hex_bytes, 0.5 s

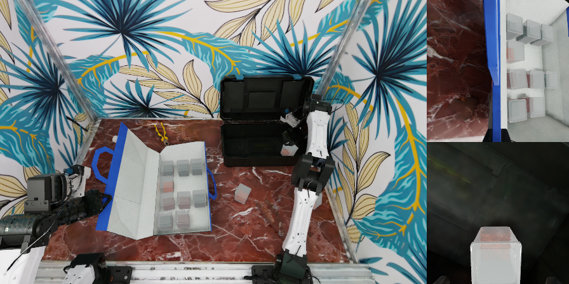R 360 772 627, -9 97 22, 86 -4 50, 76. L -315 639 286, 34 73 60, 88 -47 7, 5. Camera 884, 1 78 62, 100 -1 0

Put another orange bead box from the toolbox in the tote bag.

7F67F98058108048052CD800800800800800800FFF
